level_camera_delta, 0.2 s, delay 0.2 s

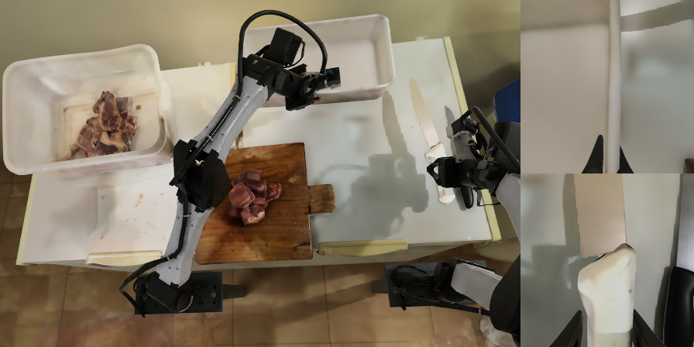R 318 838 275, -26 88 41, 97 23 11, 41. L 33 800 477, 57 80 17, 3 19 -98, 5. Camera 901, -13 94 32, 99 14 0

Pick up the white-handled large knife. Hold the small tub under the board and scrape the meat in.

R500500500500500500459 L504453461502489497495
